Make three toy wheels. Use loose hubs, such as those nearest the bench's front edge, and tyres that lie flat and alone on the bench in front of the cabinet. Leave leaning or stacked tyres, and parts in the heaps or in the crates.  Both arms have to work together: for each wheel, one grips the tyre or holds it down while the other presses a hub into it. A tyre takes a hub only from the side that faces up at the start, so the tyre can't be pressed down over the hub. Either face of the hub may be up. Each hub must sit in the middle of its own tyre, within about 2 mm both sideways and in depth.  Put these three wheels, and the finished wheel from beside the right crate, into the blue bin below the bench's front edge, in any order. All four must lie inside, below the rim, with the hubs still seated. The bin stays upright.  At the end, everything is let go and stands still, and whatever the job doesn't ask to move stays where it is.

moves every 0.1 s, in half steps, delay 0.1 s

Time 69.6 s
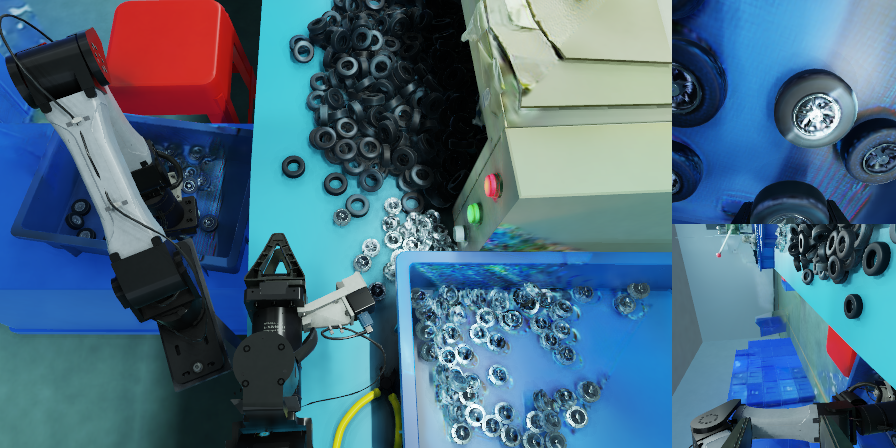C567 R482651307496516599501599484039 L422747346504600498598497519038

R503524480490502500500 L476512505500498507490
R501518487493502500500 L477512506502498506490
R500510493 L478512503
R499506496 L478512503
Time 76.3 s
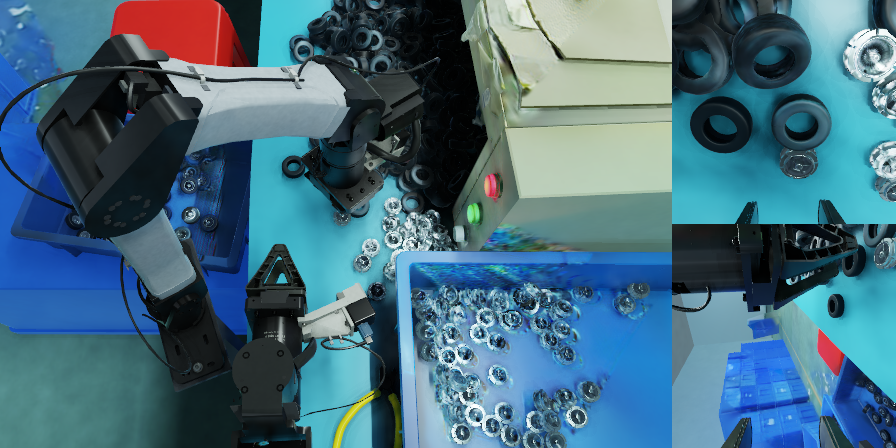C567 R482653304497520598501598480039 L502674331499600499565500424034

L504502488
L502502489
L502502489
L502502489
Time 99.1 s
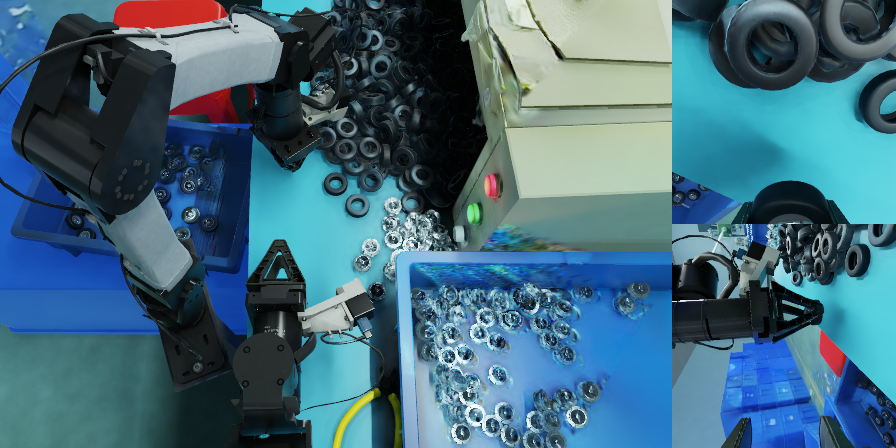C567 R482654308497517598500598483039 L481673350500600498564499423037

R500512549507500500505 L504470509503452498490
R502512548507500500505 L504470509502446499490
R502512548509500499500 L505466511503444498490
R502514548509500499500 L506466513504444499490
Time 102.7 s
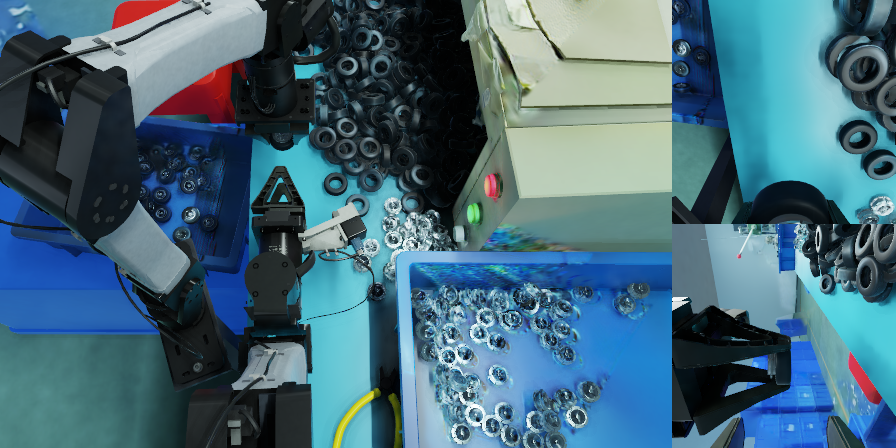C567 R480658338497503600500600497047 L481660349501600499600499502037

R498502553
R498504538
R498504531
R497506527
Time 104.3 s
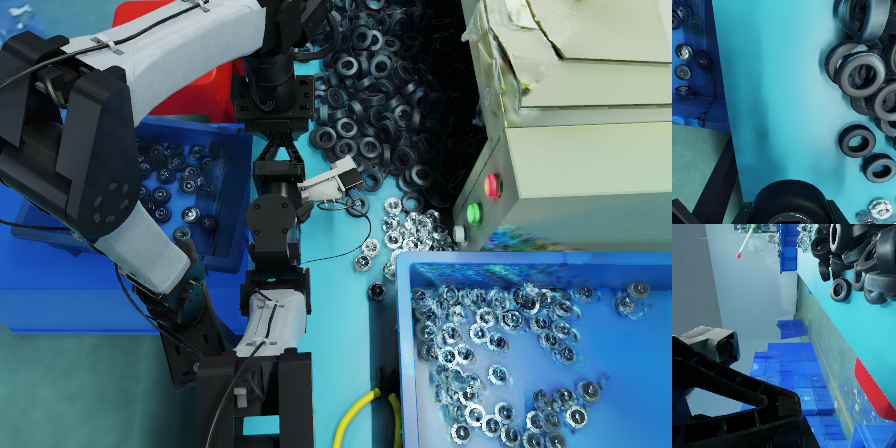C567 R480658353497502600500600498012 L480659350500600500600500502037

R499504498498500501488 L500504493
R499504498498500501488 L500504493
L498504494
L498504494
L498504494
L498504494
L498504494
L498504494
L498504494
L498504494
R500502500498500501528 L498504494
R500502500498500501528 L498504494
R500502500500500500520
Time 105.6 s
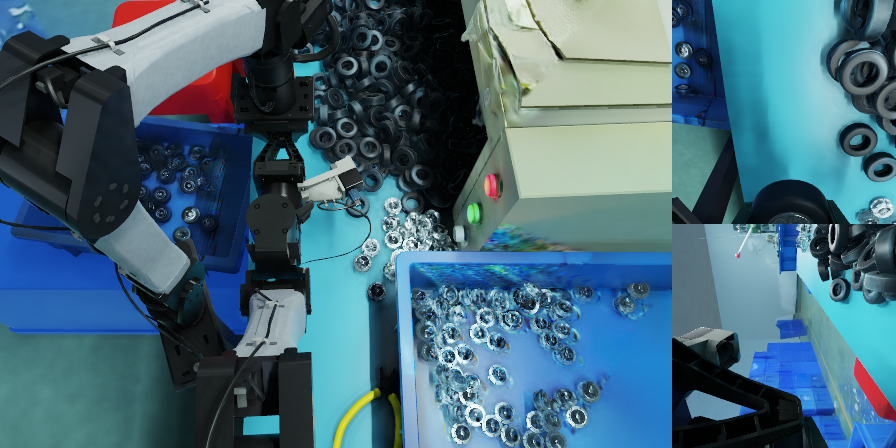C567 R480660353496505600500600496038 L480659350500600499600500502037

R500490500
R500490500
R500490500
R500490483 L492504530
R500492466 L483506559501498502490
R501496467 L485504559
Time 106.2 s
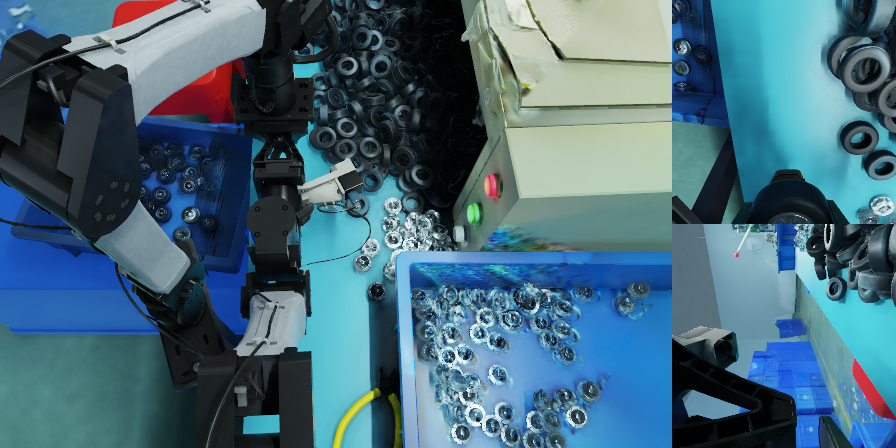C567 R480660351496503600500600497038 L479662350500600495600500503037

R501486453 L482492562507484500490
R501462438 L478486562512470499490
R500456427 L464492560512456499490
R500460427 L456496553513450501490
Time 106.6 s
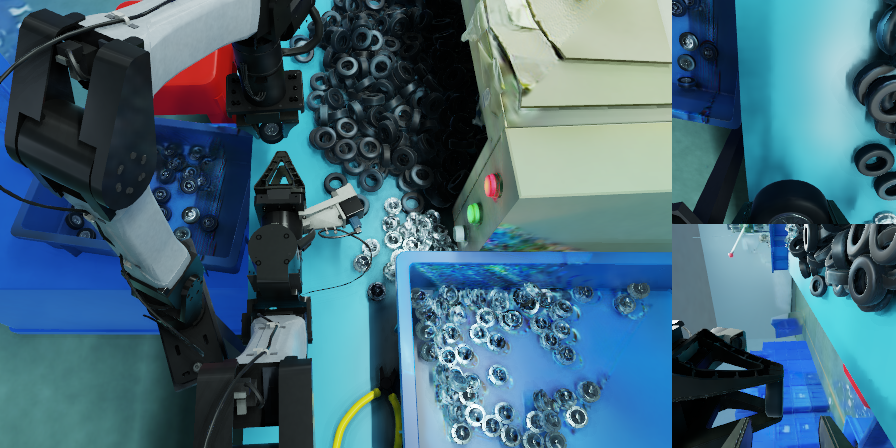C567 R480662340496504600500600496038 L473663356500600493598502517037

R500464431499500498500 L450500547513446501490
R501464436493500497500 L447504542511446502490
R502454433492500496500 L441508534507444503490
R503448424491500494500 L441510534507444503490
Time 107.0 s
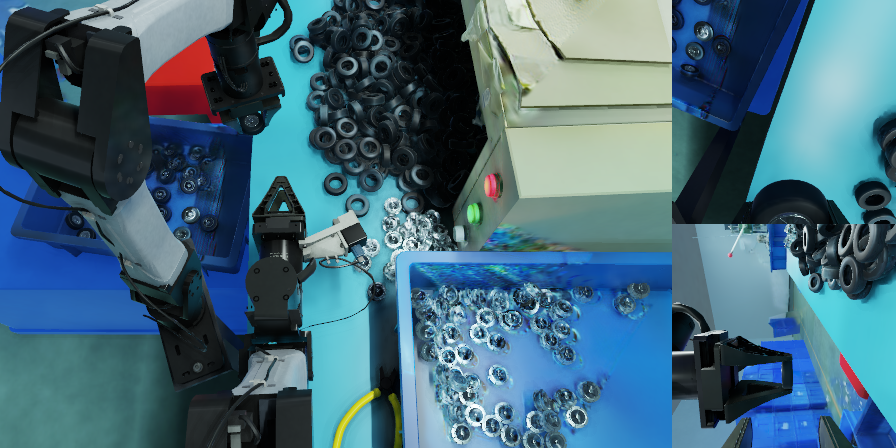C567 R481659330496508600501600492038 L466665359501600494592501540037

R505452421490500493500 L441512534507444503490
R504456419488498494500 L441514534507444503490
R503462422487498492500 L443518530505444504490
R503464422489498491500 L445522529505444504490
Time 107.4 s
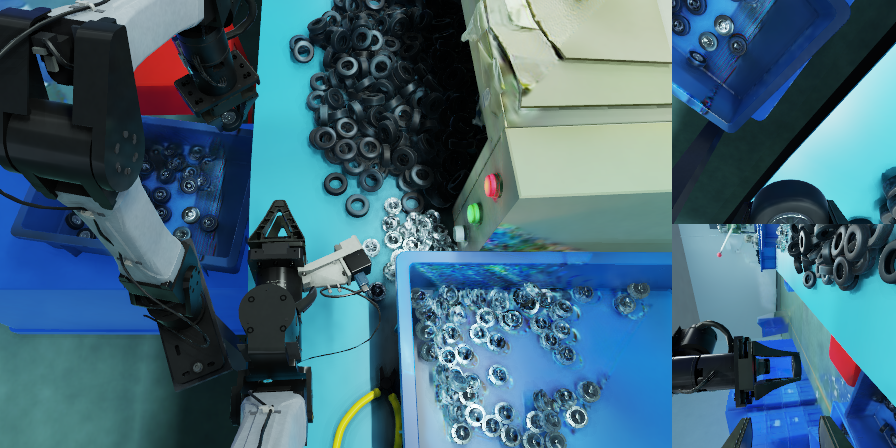C567 R482653316496517598502599483038 L456668363502600496575501566037

R505464423491498491500 L449526529503444505490
R505468423489498491500 L449530529503442505490
R504470426489498491500 L452534526503442505490
R505470428491498491500 L453536523503442505490
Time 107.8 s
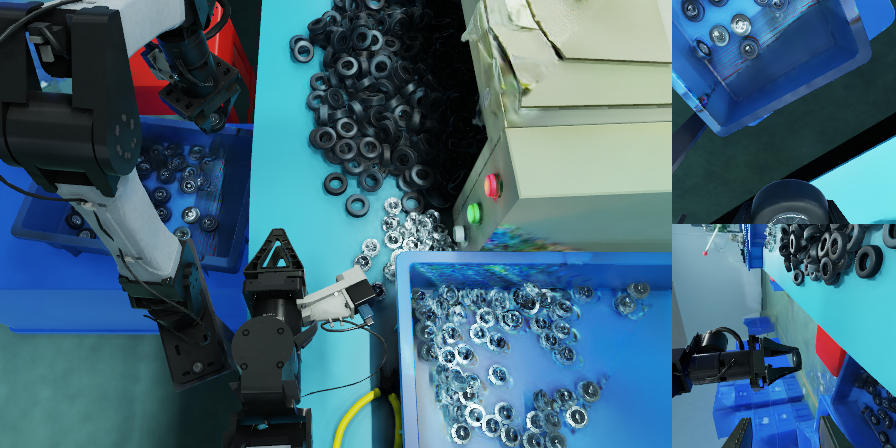C567 R482648304496524597505597476038 L450674365503600496554502584037

R506470429491498491500 L453548523503448505490
R509476430489498491500 L450560523503452505490
R513476442491498491500 L455572520502468503490
R513480452495498493500 L460578516501480504490
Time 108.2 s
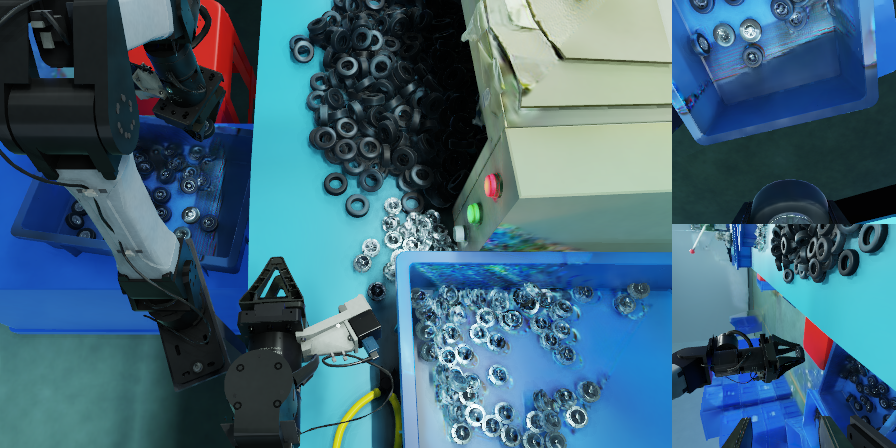C567 R483644295497529596507595471038 L444683367503600497537501593037

R512488458493498493500 L466580514501490504490
R506498467494498495500 L475554513501494504490
R506496471495498493500 L478554511502496503490
R508498470491496491500 L481564518506498505490
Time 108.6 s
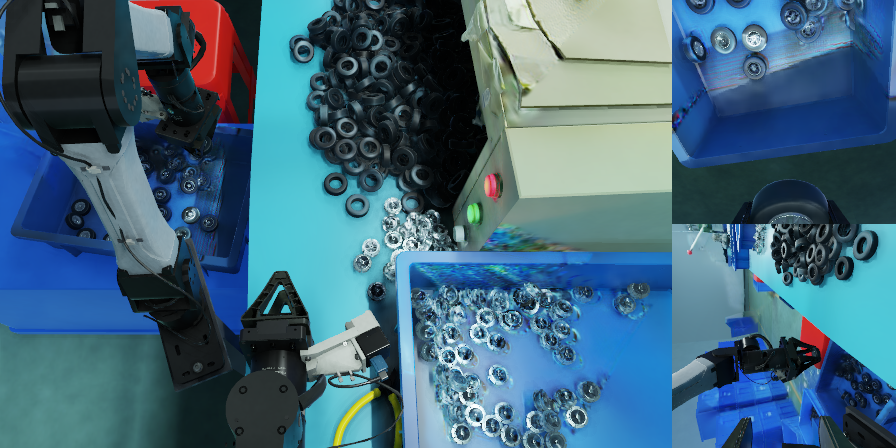C567 R485641291497531595508595469038 L442694367503600497534502594037

R512498465490496490500 L482580513
R508492473494496492500 L483560504
R505490477495496489500 L485558506
R505494477492496489500 L484564516503498505490
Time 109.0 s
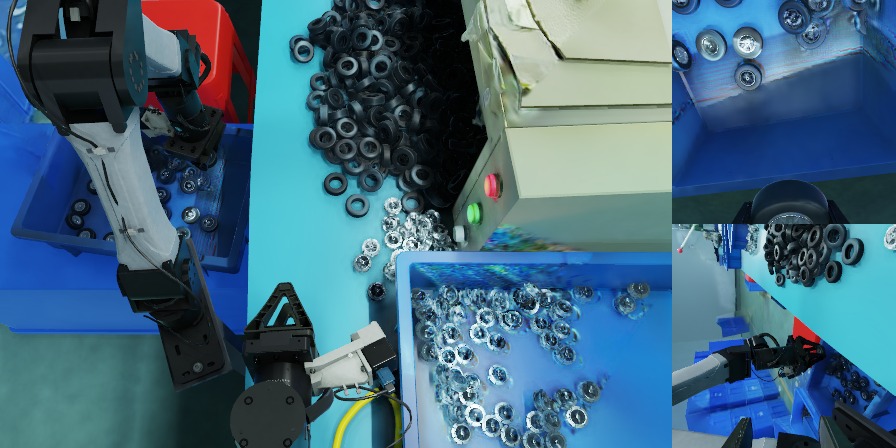C567 R486641287498537593510593464038 L442706367503600497533501594037

R511486478494496487500 L484582512
R508478484499496488500 L485562506
R508470487501496487500 L485560506
R510468486498496487500 L484566516505498504490
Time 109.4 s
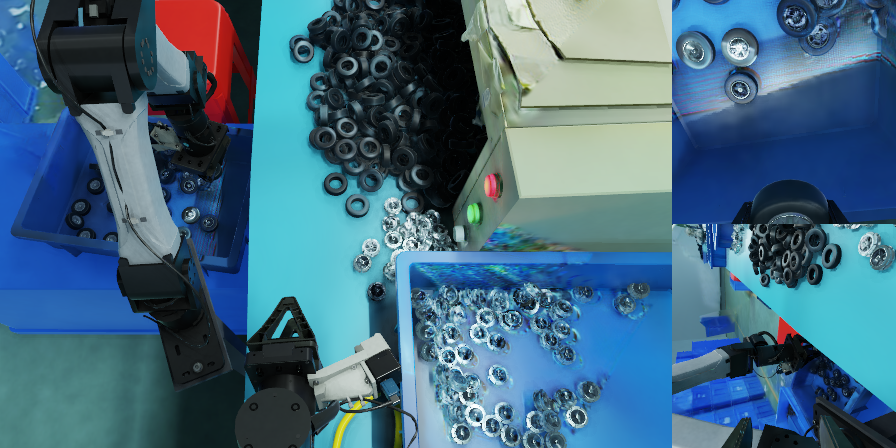C567 R487643283498542591515590458038 L442718367503600497533502594037

R514462485498496487500 L485582513503498505490
R510460493504496488500 L486560508
R509460491504496488500 L486558515
R510466486498496487500 L485566528508500504490
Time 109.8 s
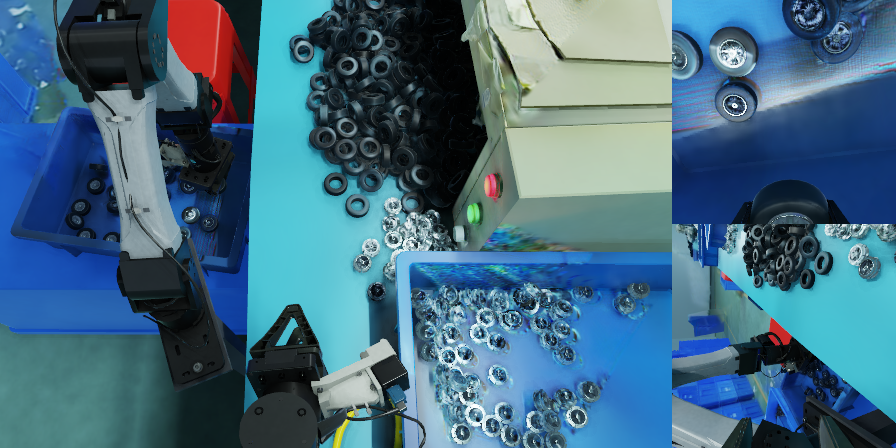C567 R489641281500546589519587455038 L441729365503600495533503594037

R515462482497496485500 L484582526506498505490
R511458492502496486500 L486560525506498505490
R515458490501494484500 L483558532506498505490
R519460482496494483500 L484566540509498506490
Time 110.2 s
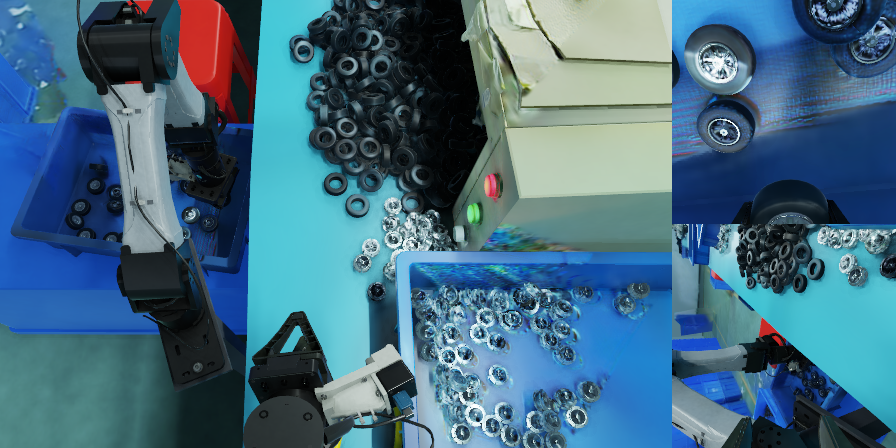C567 R492639278502552586524583450038 L442743364503600495533504594037

R517460483497494485500 L483560539509498506490
R519450482499494481500 L484534526506498505490
R523454477495492479500 L483512532509500506490
R529450472493492476500 L484504540511500505490
